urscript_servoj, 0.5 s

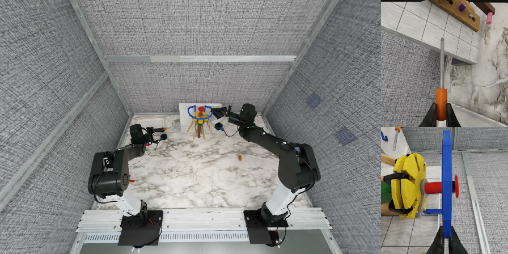R joints 14 106 74 31 -45 -89, 479 -62 298, 51 86 -2, 3 0 100, 7. L joints 7 101 49 29 43 80, 459 245 150, 75 -60 -28, -48 -19 -86, 13. Camera -57 67 796, 64 0 -77, 0 -100 0
servoj([0.2366, 1.8442, 1.2855, 0.5414, -0.7915, -1.5523]) # right
rq_move(237) # right
servoj([0.1209, 1.7665, 0.8514, 0.5017, 0.7532, 1.3958]) # left
rq_move(219) # left

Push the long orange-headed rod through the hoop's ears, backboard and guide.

servoj([0.2339, 1.8809, 1.2424, 0.6575, -0.7963, -1.5611]) # right
rq_move(255) # right
servoj([0.0025, 2.0063, 1.0611, 0.9383, 0.7980, 1.5780]) # left
rq_move(255) # left
